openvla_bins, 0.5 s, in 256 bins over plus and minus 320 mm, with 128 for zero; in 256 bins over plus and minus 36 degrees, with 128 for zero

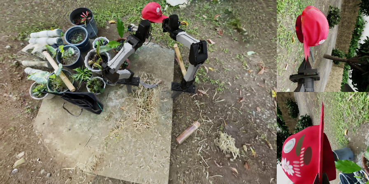R 209 -596 1070, -28 -73 62, -1 65 76, 3. L 60 -479 899, 23 -79 57, 2 -58 -81, 51. Camera 1578, 1 -28 -96

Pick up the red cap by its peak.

110 137 113 134 118 111 0 128 128 128 128 128 128 135
